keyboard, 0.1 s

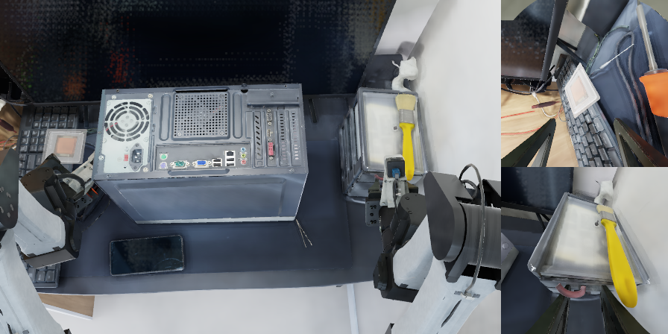R 275 821 301, 13 48 87, 98 -22 -3, 42. L -396 877 348, -27 55 79, 50 78 -37, 82. Camera 952, 0 93 38, 100 0 0

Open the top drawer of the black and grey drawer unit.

L> x1
